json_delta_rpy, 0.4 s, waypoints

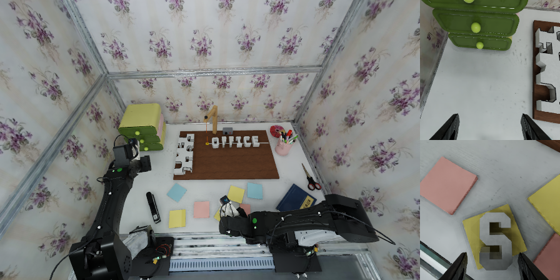R 102 -38 53, 49 30 -82, 53 -85 0, 55. L 323 361 186, 70 10 -71, 14 -99 0, 68. Camera -124 35 866, 64 0 -77, -2 -100 -2

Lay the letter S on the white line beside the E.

{"right": {"position": {"x": 0.8, "y": -1.8, "z": -20.6}, "rotation": {"roll": 0.1, "pitch": 0.6, "yaw": 0.1}, "grip": 0.58}, "left": {"rotation": {"roll": 0.0, "pitch": 0.1, "yaw": 0.0}, "grip": 0.71}}
